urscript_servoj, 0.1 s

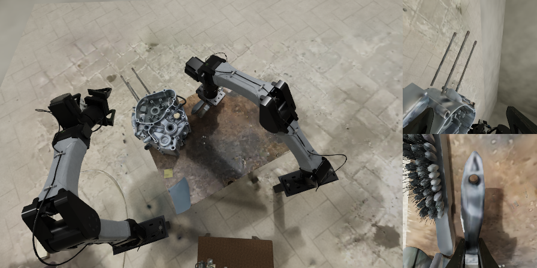R joints 32 142 130 -75 0 88, 415 -79 52, 4 3 -100, -83 -56 -5, 16. L joints 3 97 71 -12 27 -69, 476 285 190, 72 -42 -56, 46 -31 83, 89. Camera 1 31 865, 34 -4 -94, -30 -95 -7
servoj([0.5632, 2.4701, 2.2671, -1.3164, 0.0017, 1.5381]) # right
rq_move(211) # right
servoj([0.0459, 1.6893, 1.2324, -0.2127, 0.4711, -1.1977]) # left
rq_move(10) # left

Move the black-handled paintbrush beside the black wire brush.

servoj([0.5570, 2.5175, 2.2083, -1.2804, 0.0002, 1.5493]) # right
rq_move(253) # right
servoj([0.0943, 1.7898, 1.2553, -0.0347, 0.5713, -1.2676]) # left
rq_move(7) # left
